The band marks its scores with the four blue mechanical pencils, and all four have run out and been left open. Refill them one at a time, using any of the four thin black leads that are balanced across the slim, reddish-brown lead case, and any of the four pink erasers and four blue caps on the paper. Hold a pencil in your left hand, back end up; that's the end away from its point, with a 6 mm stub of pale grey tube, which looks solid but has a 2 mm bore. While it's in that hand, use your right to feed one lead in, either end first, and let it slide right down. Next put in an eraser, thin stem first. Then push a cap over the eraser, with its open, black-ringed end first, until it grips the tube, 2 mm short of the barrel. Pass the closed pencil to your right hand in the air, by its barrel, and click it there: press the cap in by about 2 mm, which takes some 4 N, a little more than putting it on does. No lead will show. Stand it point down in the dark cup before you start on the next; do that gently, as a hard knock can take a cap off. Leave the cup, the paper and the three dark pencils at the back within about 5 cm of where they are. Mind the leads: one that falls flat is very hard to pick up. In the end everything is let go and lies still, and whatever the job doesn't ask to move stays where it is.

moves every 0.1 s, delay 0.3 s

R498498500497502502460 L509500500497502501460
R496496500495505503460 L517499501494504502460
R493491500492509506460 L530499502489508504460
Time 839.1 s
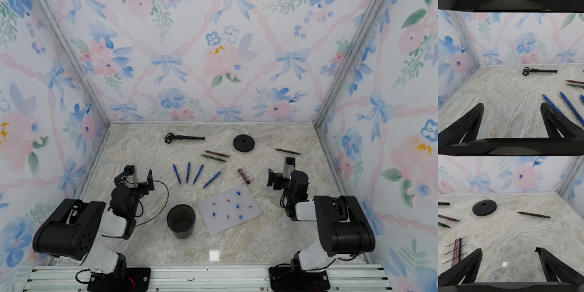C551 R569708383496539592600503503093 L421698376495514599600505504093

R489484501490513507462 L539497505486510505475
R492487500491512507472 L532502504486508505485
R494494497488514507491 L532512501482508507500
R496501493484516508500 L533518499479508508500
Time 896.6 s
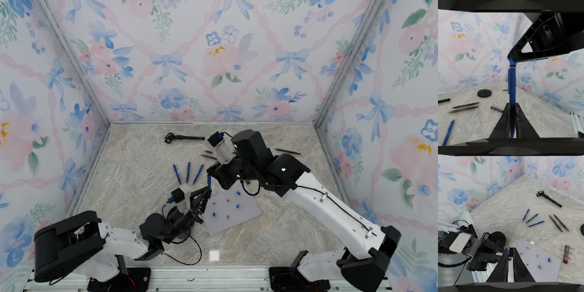C551 R493649344430562536558521578009 L494667339569476568566481427009

hold
hold
hold
hold
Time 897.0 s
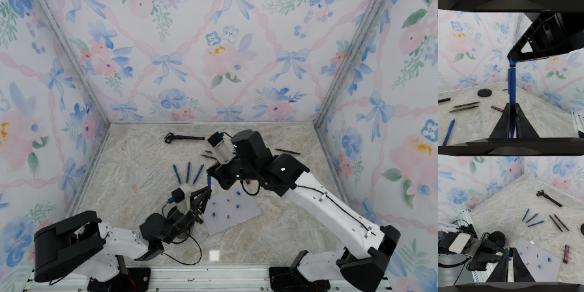C551 R493650344430562536559521578009 L494667339569477569566481427009

R500499499
R500497500
R500497500500500500528
R500497500500500501528
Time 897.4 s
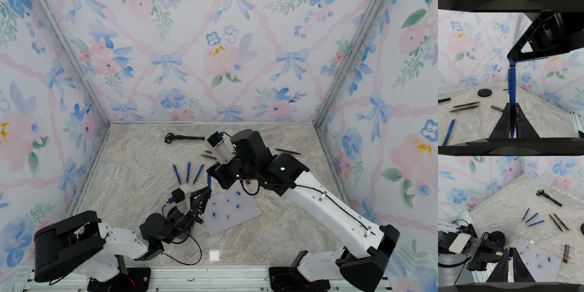C551 R493650344431563536559521578009 L494667339569477569566481427009

R500496500501500501520
R498491503503500503500
R497488505505500504500 L501502500
R497487506505501505500 L502502500
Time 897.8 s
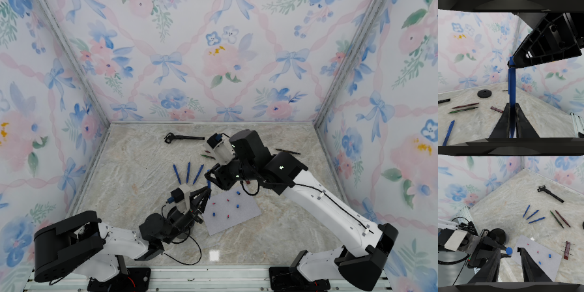C551 R494652343432566532559522578035 L494666339568475569566480427009

R497487506505501505500 L501502501
R497488505505501504500 L501502501
R500493502504501503500 L501502501
R504499499503501502500 L502501500
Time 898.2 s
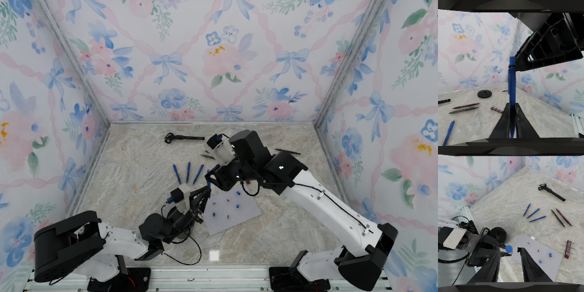C551 R494651343432566532559522578035 L494666339568475569566480428009

R505507496
R505512495
R503510497
R501509499
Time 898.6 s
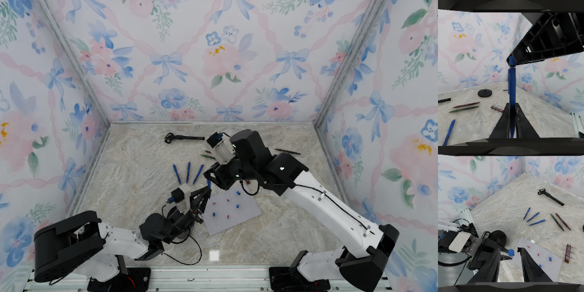C551 R494651343430563534558522579035 L494667339568476569566481428009

R500508500
R500508499
R500507499
R500507499
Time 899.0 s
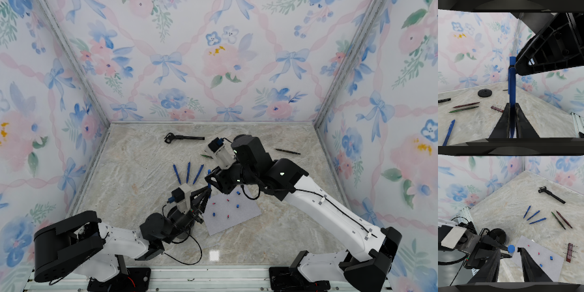C551 R494655342430563534558522579035 L494667339568476569566481428009

R499507500
R499506500
R500503501
R501501501
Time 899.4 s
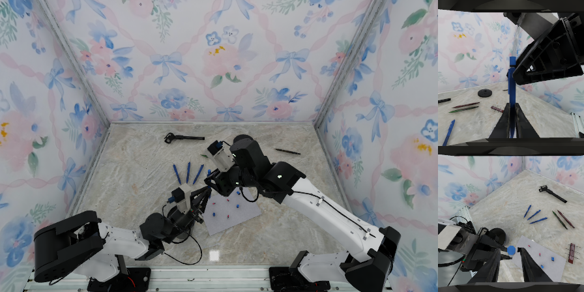C551 R493657342430563534558522579035 L494667339568476569566481428009

R502501501
R502502500
R503502500
R502502500
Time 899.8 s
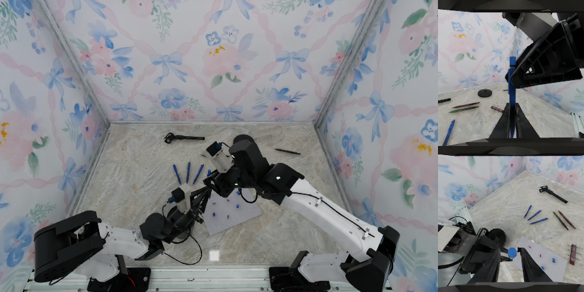C551 R492657342430562534557521579035 L494667339568476569566481428009

hold
hold
hold
hold
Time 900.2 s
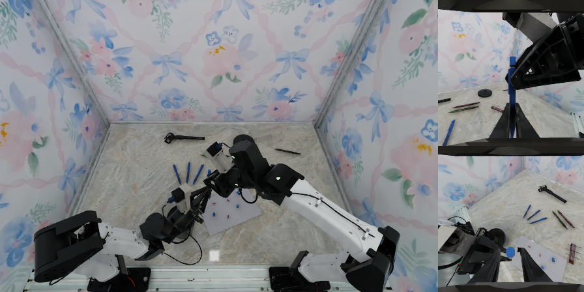C551 R493658342430563535559521578035 L494667339568476569566481428009

hold
R500500499499499500465
R500500499499499500465
R500500500499500500486
R500500500500500500491
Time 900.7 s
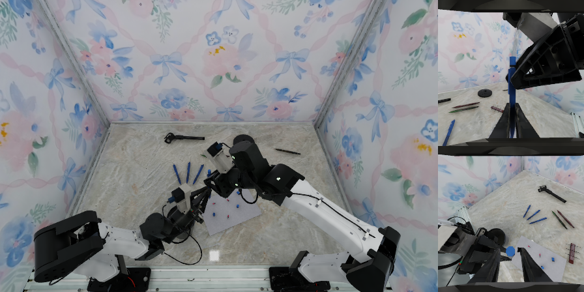C551 R493658342430562535559521578012 L494667339568476569566481428009

R500500500500500500491
R501500500500500500491
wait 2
L500500500500500500520
L500500500500500500520
L500500500500500500515
hold
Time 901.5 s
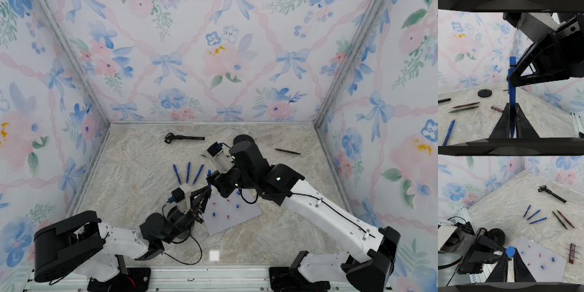C551 R493658342430562535559521578010 L494667339568476569566481428013

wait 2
L496499497
L492498494499500501500
L485491490496502504500
L479488488493503508500
L481485492489505514473
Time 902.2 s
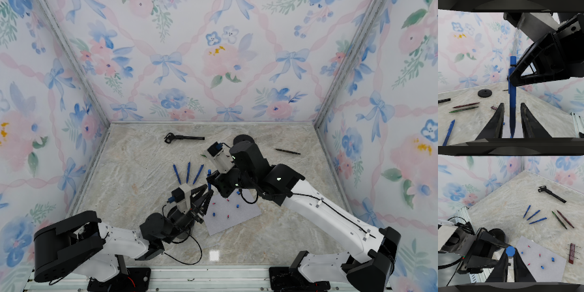C551 R493658342430562535558521578010 L494666339568476569566480428027

L490491499484506520473
L502508505483505522490
L510514508481507524500
L513519511480508526500
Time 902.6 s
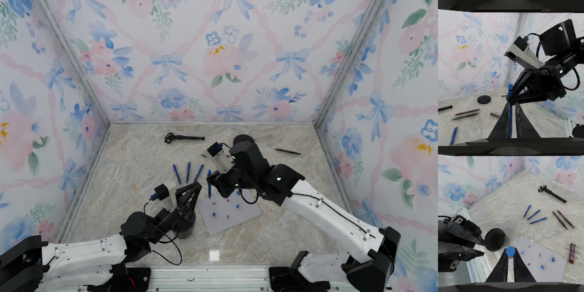C551 R493658342430562535558521578010 L485648335569473567564479426000

L509513510483507521500
L511508509484507518500
L513511507485506515500
L513509509486505514500
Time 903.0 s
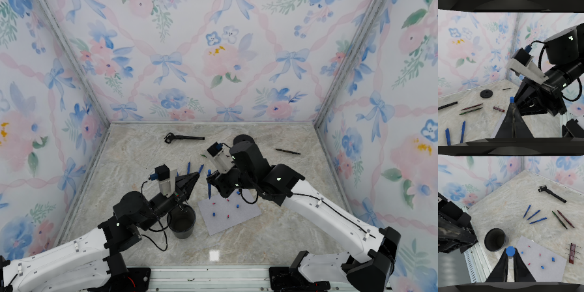C551 R493658342430562535558521578010 L487642340575493566564481426000

L511508507488504512500
L505507504491503508500
L505509503493502506500
L506513504495502504500
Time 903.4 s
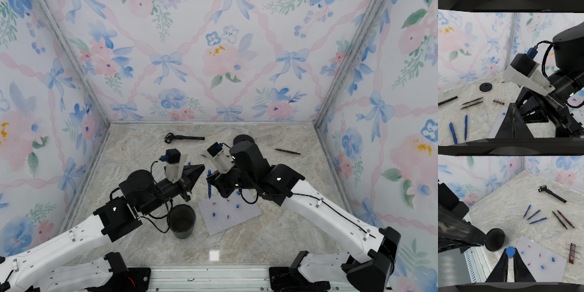C551 R493658342430562535558521578010 L492640343578510562563481424000

L507512505496501503500
L507509506497500502500
L506504506
L506501506
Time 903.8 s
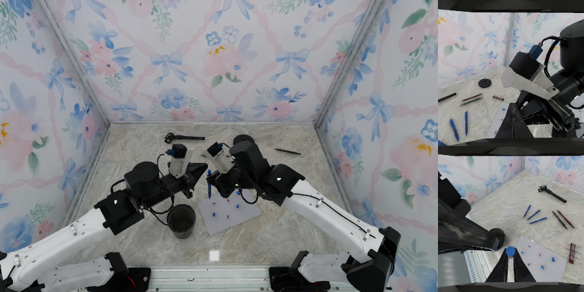C551 R493658342430562535558521578010 L493642344579516560562480424000

L504499504
L502497503
L501495502
L501494501
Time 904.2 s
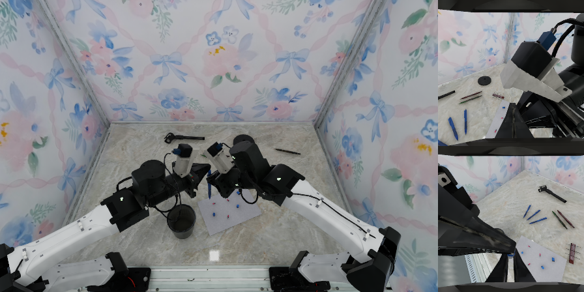C551 R493658342430562535558521578010 L495645345578519559562480424000

L501494501
L500494502
L500495502
L500497501
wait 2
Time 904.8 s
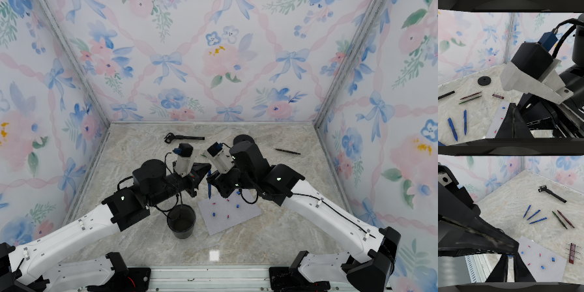C551 R493658342430562535558521578010 L495644346578518559562480424000

hold
L501505501
L502509501
L503512501
L502517500
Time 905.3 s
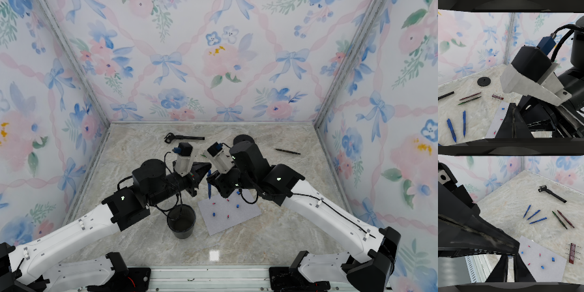C551 R493658342430562535558521578010 L496644346578517560562479424000

L502521500498500502500
L502523500498500503500
L502522499498500503500
L502522499498500503500
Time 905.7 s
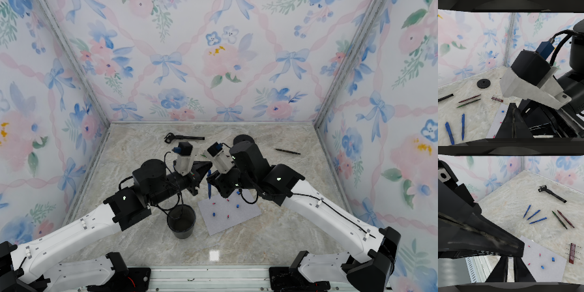C551 R493658342430562535558521578010 L496644346579515560562479424000

L502520498498501503500
L502517498498501502500
L501517498498501503500
L501517498498500503500
